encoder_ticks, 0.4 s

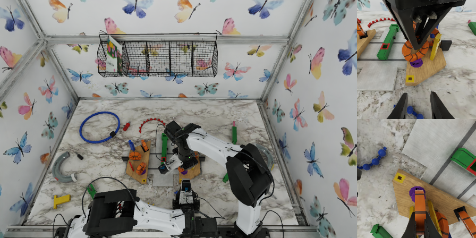R joints 40 106 80 -62 1 -81, 263 -83 90, 3 2 -100, 86 51 4, 12. L joints -89 125 80 -41 -66 -87, 164 -89 70, 92 -1 -40, 0 -100 1, 33. Camera -122 -60 883, 63 0 -78, 0 -100 0
2501,3257,2957,1339,2054,1130,12,1035,3473,2959,1586,1300,1063,33

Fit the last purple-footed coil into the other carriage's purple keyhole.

2500,3253,2974,1308,2051,1131,0,1035,3473,2959,1586,1300,1063,33
